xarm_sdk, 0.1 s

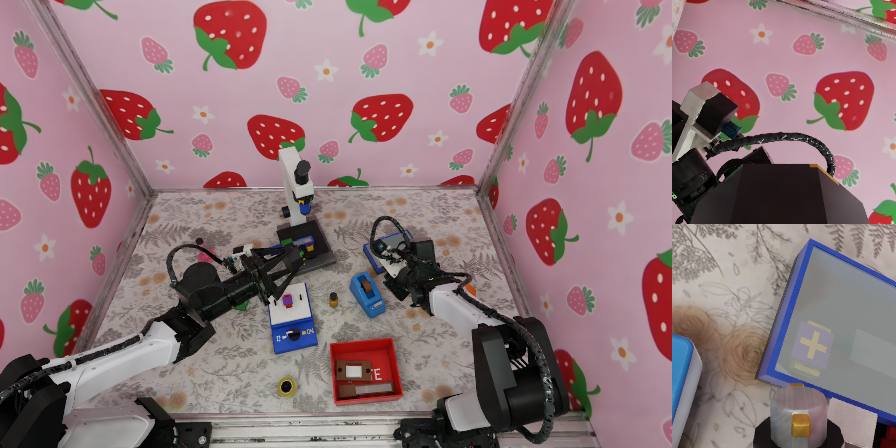R 361 -220 86, 65 22 -73, 61 -72 33, 25. L 285 29 255, 57 -82 -1, 24 15 96, 56. Camera -141 -67 884, 64 -1 -77, -2 -100 -1
right.set_servo_cartesian([361.2, -220.1, 85.6, 155.7, -37.2, 55.6])
right.set_gripper_position(229)
left.set_servo_cartesian([285.2, 28.9, 254.9, 90.9, 16.1, 34.9])
left.set_gripper_position(505)

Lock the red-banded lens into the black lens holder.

right.set_servo_cartesian([381.3, -186.2, 121.6, 137.4, -42.2, 78.1])
right.set_gripper_position(0)
left.set_servo_cartesian([287.7, 27.3, 255.8, 90.5, 16.4, 35.1])
left.set_gripper_position(134)
